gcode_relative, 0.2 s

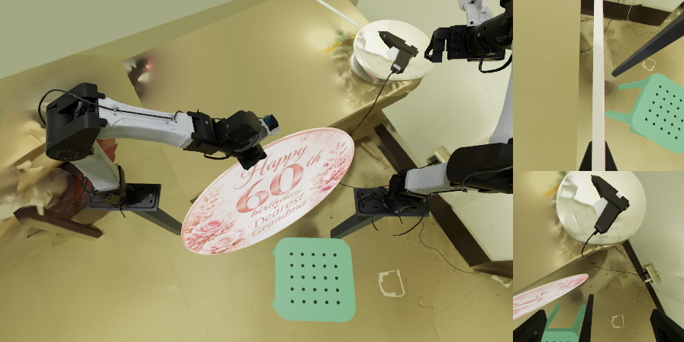R 275 -442 314, 48 0 -88, 3 -100 2, 95. L 115 -15 74, 15 -57 -81, -85 -49 19, 6. Camera -224 -14 839, 35 2 -94, 2 -100 -1

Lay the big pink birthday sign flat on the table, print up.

T2 G91 G1 X-1.8 Y2.6 Z18.0 A-0.8 B-0.2 C0.7 S0.0
